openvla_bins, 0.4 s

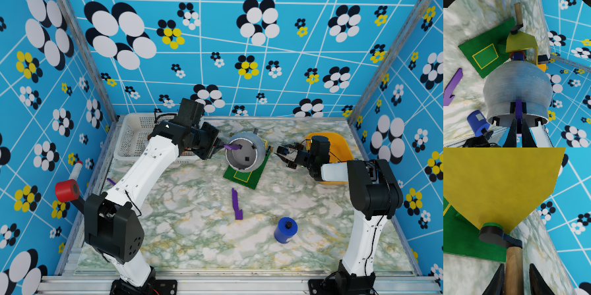R 233 11 1027, -69 -27 67, 33 -94 -5, 28. L 0 -10 806, 61 12 79, 44 -87 -21, 7. Camera 876, 2 -62 -78

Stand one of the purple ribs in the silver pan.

128 128 128 128 128 128 77 128 125 132 122 131 130 0
